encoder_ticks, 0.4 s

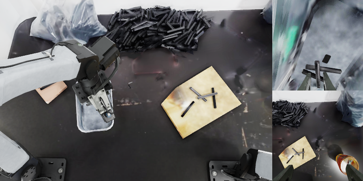R joints -12 76 98 -84 -6 -11, 274 -349 304, 48 1 -88, 2 -100 0, 92. L joints -38 99 60 -52 0 110, 224 131 23, -1 1 -100, -53 85 2, 22. Camera -31 -12 706, 38 3 -92, 2 -100 -2
1913,2916,3167,1093,1978,1918,92,1611,3177,2733,1458,2049,3298,22

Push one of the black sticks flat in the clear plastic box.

1913,2916,3167,1093,1978,1918,92,1611,3178,2733,1458,2049,3297,0
